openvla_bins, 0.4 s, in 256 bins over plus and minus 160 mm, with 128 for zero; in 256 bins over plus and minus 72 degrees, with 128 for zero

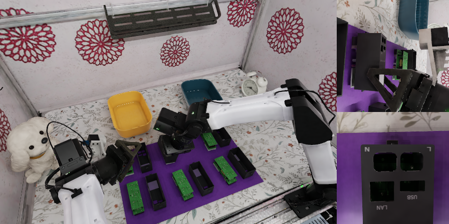R 8 140 716, -28 48 83, 92 -11 37, 42. L -105 126 589, 56 -19 81, 43 -77 -48, 68. Camera 651, 0 -72 -69

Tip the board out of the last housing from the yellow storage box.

113 127 123 131 131 123 0 128 128 128 128 128 128 188
